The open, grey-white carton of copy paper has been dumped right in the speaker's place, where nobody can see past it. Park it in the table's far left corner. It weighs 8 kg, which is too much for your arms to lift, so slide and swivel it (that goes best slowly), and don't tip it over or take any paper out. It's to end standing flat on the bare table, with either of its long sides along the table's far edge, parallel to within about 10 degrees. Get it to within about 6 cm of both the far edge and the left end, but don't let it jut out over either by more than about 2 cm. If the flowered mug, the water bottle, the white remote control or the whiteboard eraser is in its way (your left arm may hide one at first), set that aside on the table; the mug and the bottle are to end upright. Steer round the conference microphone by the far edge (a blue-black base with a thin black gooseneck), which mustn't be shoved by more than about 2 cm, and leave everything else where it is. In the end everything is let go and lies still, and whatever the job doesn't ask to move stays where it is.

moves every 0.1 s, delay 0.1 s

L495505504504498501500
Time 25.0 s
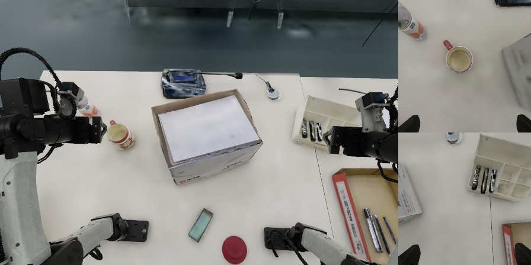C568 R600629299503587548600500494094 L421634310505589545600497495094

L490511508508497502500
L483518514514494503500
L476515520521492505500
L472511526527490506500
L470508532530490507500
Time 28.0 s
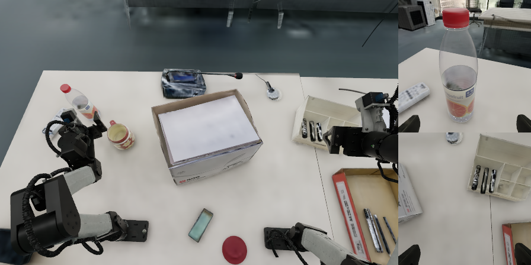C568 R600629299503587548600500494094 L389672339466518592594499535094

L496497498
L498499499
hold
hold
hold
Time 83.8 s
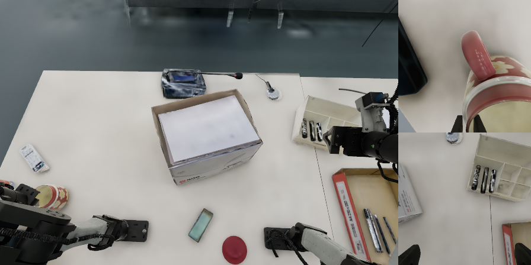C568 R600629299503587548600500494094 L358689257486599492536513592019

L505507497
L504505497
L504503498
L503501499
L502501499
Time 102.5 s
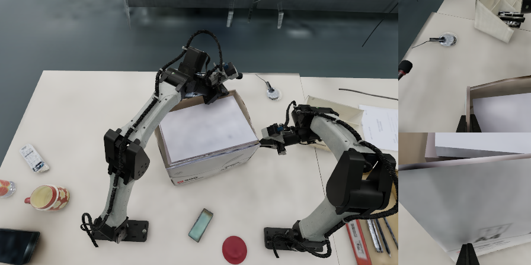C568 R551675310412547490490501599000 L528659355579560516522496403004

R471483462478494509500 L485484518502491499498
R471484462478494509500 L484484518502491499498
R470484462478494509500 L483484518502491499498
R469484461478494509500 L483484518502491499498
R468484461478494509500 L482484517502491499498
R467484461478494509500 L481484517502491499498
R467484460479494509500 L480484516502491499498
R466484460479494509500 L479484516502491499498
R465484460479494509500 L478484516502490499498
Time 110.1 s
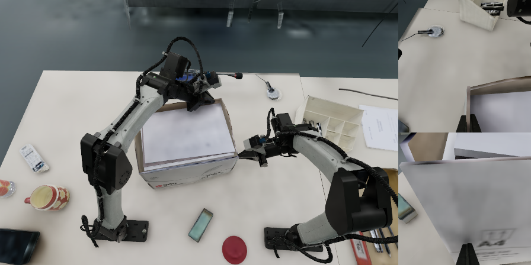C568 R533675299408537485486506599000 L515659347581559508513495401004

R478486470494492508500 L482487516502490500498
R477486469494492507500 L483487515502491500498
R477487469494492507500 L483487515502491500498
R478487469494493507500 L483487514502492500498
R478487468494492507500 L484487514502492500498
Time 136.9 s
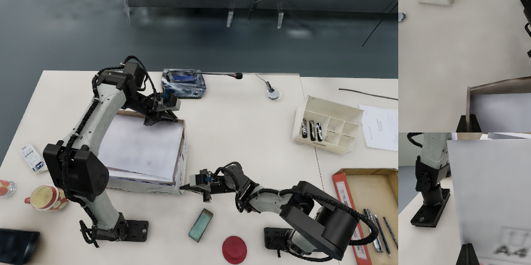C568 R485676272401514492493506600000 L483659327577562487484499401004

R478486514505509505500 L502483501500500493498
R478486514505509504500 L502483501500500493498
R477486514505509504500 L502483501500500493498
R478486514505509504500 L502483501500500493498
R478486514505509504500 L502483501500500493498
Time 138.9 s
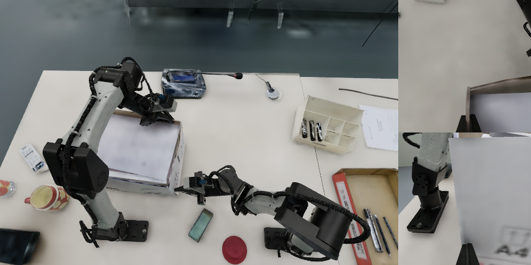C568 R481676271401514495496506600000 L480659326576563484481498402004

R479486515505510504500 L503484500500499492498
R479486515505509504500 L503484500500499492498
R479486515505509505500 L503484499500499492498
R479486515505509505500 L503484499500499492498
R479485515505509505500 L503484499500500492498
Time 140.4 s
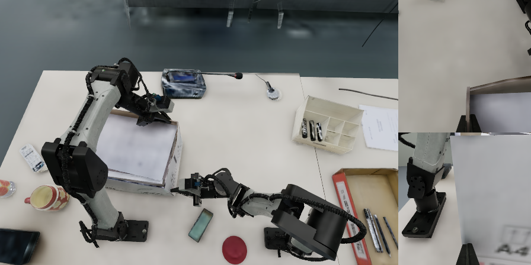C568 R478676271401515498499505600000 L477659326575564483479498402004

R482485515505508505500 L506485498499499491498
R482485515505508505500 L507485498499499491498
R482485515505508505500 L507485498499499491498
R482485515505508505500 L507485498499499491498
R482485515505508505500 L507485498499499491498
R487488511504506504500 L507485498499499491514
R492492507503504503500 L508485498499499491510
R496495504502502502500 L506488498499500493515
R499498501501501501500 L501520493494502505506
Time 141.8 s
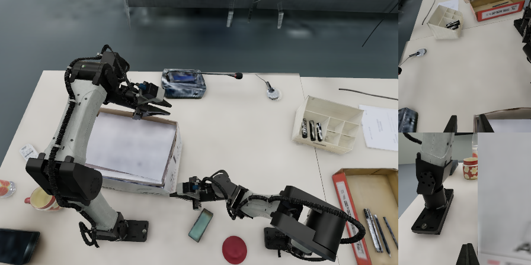C568 R477679266402518492494508600000 L480635324588546493485516402022

R530488515504510504506 L475528499499481512500
R526486516505518505507 L472546505492476512500
R514482517508525507500 L471552513490473511500
R502483520509531508511 L471553517490472511506
R497483522510535509507 L469549518491470511506
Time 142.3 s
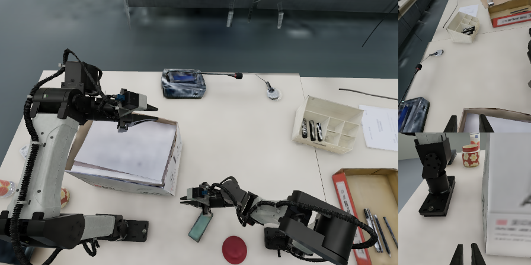C568 R485684262403524498500511599011 L473625315590542514506520402023

R497482528510539510511 L468547520492469511500
R499484532509542510508 L466548521491467511500
R502489533507543508512 L463548524491465511500
R505489533506544508508 L461548526490464511500
R506487534506544509511 L459547527490463511505
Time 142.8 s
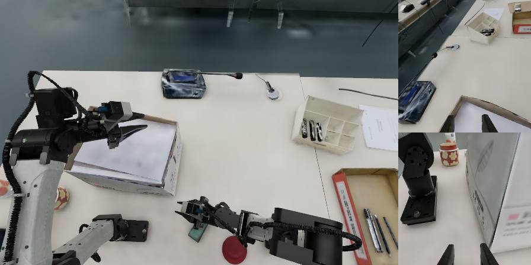C568 R482687258407525525527503596028 L465622309585538537533517407027

R504484534507544511508 L457546528489462510505
R500482537507543513511 L455546528489461509500
R499481538507542514507 L453545528489460509500
R496482543508536516505 L451544528489459508500
R493483547508530517500 L449541529490458508500
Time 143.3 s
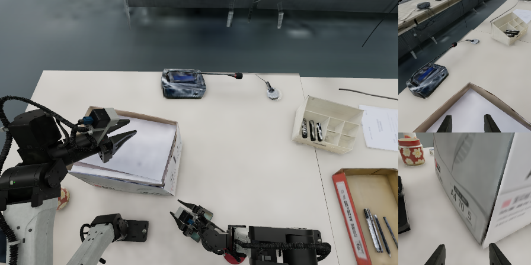C568 R479692259420522556557495582044 L457621305572537558558512420031

R496482543507523516500 L447540529490457507505
R499477538506518513500 L445539529490457506505
R503473535505515512500 L442538529490456506500
R502475532504513511500 L440537529490455506500
R503479530504513509500 L439535527490455505500
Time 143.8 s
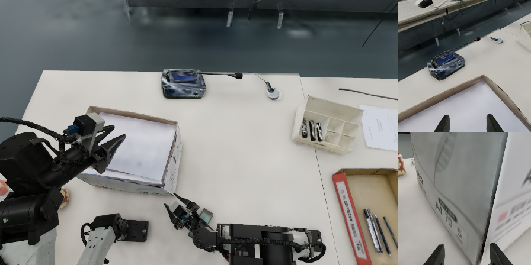C568 R475693265426515566566497575045 L449620301553538576580506440036

R503482527503512508500 L438535526490455505500
R502483526503511507500 L438534523490455504500
R501483527503511507500 L437534521489454504500
R501483528503511507500 L437533518489454504506
R500483529503511507500 L437532518489454504506
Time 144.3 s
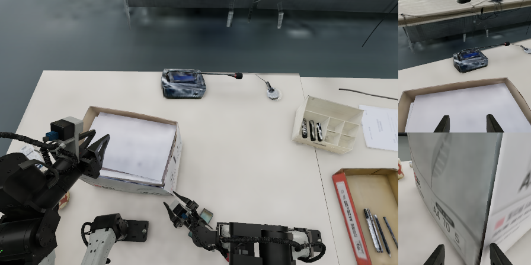C568 R474692266427514566567497574045 L439618299528537588595501469037

R500483529503511507500 L437527515490454504505
R500483529503512507500 L436522512492453505500
R501483529503512507500 L436517509493453505500
R501483529503512507500 L438513508494455506500
R501483529503511507500 L444512509495461508500
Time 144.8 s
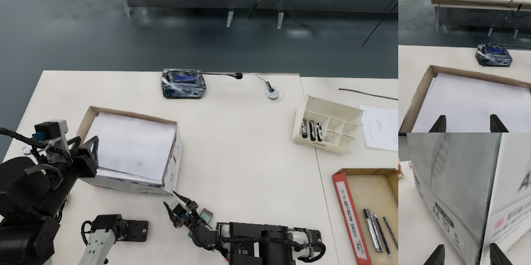C568 R474692266427514567567497574045 L429620297503543590600493501043

R500483529503511507500 L448513510495464509500
R501483529503511507500 L451514511494466509500
R501483529503511507500 L454513511494468509500
R501483529503511507500 L455512513494469509500
R501483529503511507500 L459514515494472510500
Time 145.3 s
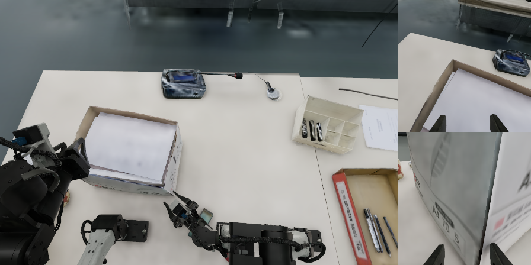C568 R474692266427514567567497574045 L421619293486545588597489521043

R501483528503511507500 L460516516493473510500
R501483529503511507500 L461515515493474511500
R501483529503511507500 L461513514493473511500
R501483528503511507500 L463512515494476512500
R501483529503511507500 L466513516494478512500
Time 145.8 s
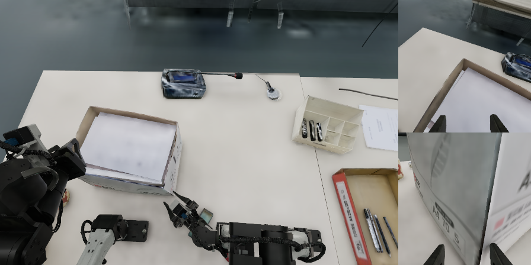C568 R474692266427514567567497574045 L418619292477547585594487532043

R501483529503511507500 L468514517494480512500
R501483529503511507500 L469513517494481512500
R501483529503511507500 L470513518494482513500
R501483528503511507500 L470513518494482513500
R501483529503511507500 L471512516495483513500
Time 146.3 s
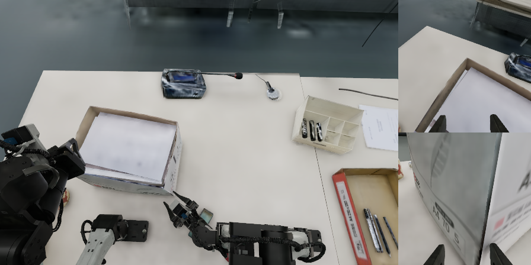C568 R474692266427514567567497574045 L417620293475548584593488535043

R501483529503511507500 L471508512497483512500
R501483529503511507500 L472500506500484511500
R501483528503511507500 L475491500503485510500
R501483528503511507500 L478489497504487509500
R501483528503511507500 L480492495503489508500
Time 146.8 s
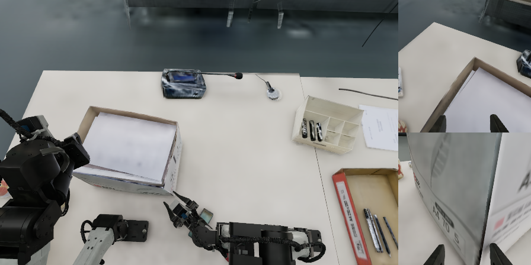C568 R474692266427514567567497574045 L414624298468551580591494541043

R501483529503511507500 L483495494501490506500
R501483529503511507500 L486496493500492505500
R501483529503511507500 L489497493500494504500
R501483529503511507500 L492497494500496503500
R501483529503511507500 L495498496500497502500
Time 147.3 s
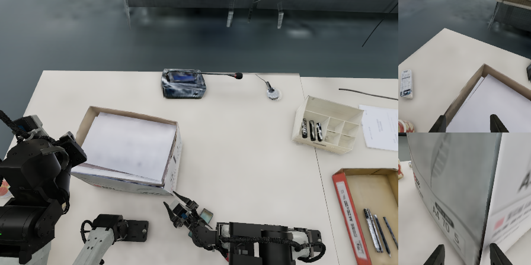C568 R474692266427514567567497574045 L411623297459548578588498547043

R501483529503511507500 L498499497
R501483529503511507500
R501483529503511507500
R501483528503511507500
R501483528503511507500
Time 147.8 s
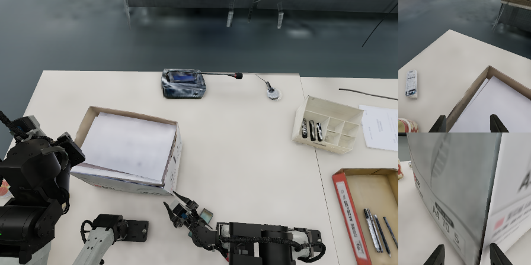C568 R474692266427514567567497574045 L409622297456547577587499550043

R501483529503511507500
R506482523503511507500
R511482518503511507500
R515482514503511507500
R518482510503510507500
R518482512503511507500
R516480514503511508500
R510477519503511509500
R508478523503511509500
R506479525503511508500
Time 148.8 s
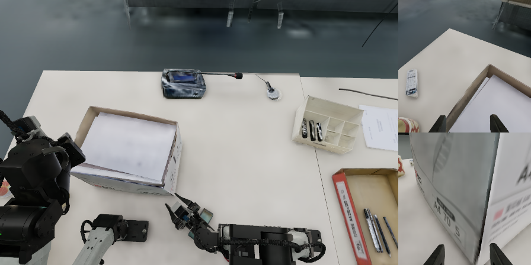C568 R476693265427514566567497575045 L409623296457548576587500550043

R504479525503511508500
R501479526503511508500
R499479527503510508500
R501481525503510507500
R503485524503510506500
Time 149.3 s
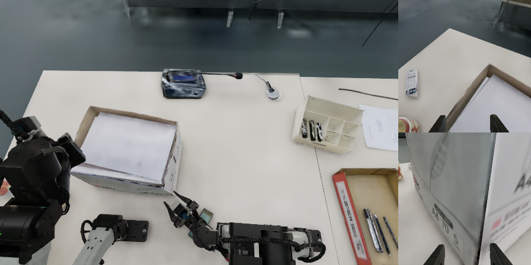C568 R475691267427512568568498573045 L409623296457548576587500550043

R502487523503509505500
R501487523503509505500
R501488524503509505500
R500488525503509505500
R500488525503509505500
R500488525503509505500
R500488525503509505500
R500488525503509505500
R500488525503509505500
R500488525503509505500
R500488525503509505500
R500488525503509505500
R500488525503509505500
R506487523503509505500
R511486522503509505500
R514486521503509505500
R516483523504512506500
R517480523504514507500
R516476523505516509500
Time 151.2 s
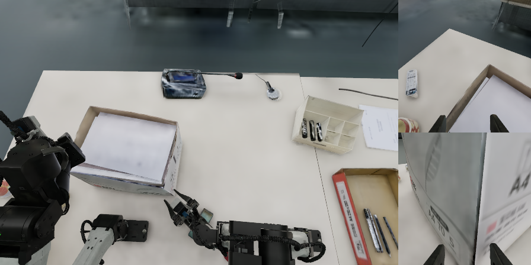C568 R475691268428512568569498573045 L409622296457548577587500550043

R517474524505517510500
R516473525505518511500
R516474525505518511500
R514476523504517510500
R512479521504515509500
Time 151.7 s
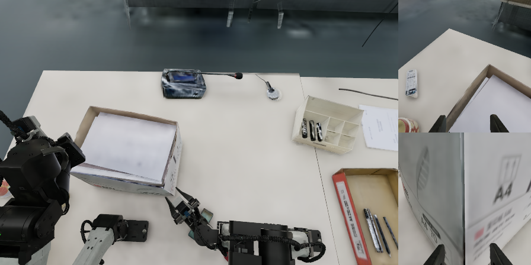C568 R477688270432508573573498568045 L409622296457548577587500549043

R511481520503513508500
R510482518503512507500
R510483518503512507500
R510483518503512507500
R509485516502510507500
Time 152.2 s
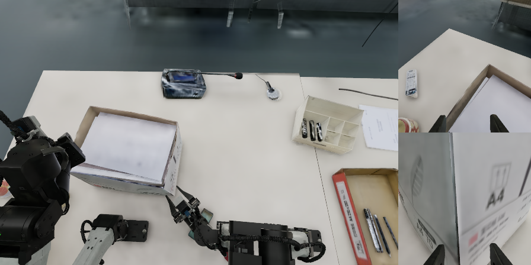C568 R477687271435506575576499566045 L409622296457548577587500549043

R509490512502508505500
R508495510501506503500
R507496509500506503500
R507496509500505503500
R507496508500505503500
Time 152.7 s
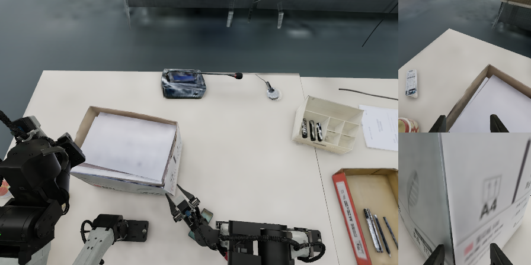C568 R478684272437502577577500563046 L409622296457548577587500549043

R507497504500505503500
R507498501500505503500
R507499500500505503500
R507500497500504503500
R506501495500503502500
R505501493500502502500
R503502492
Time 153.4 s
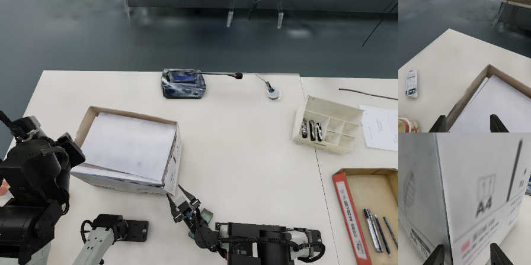C568 R479684272440502580580500560046 L409622296457548577587500549043

R502502491
R500502492
R499502492
R498502492500497502500
R498502492500497502500
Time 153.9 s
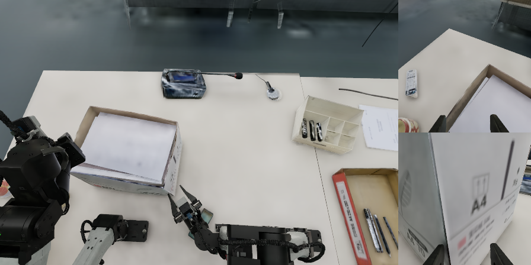C568 R480685271443502582582501557046 L409622296457548577587500549043

R498502492500497502500
R498502493500497501500
R498502494500497501500
R498501494500497501500
R498501495500496501500
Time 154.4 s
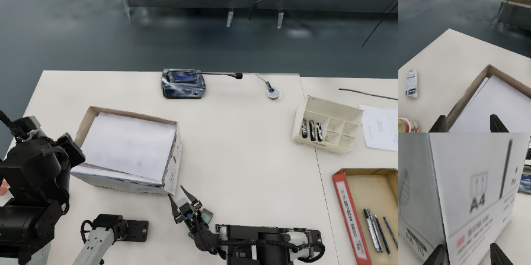C568 R481685271444502583583501556046 L409622296457548577587500549043

R498500495501497501500
R498500496501497501500
R498500496501497501500
R499500498
hold
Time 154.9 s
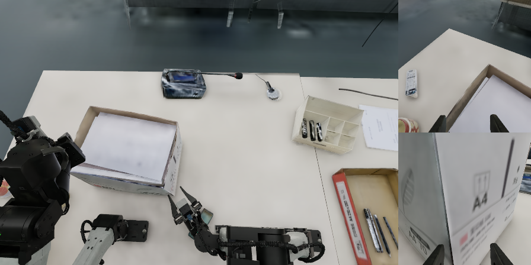C568 R480685270443502582582501557046 L409622296457548577587500549043

hold
hold
hold
R498499501500498500500
R497501501499497499500
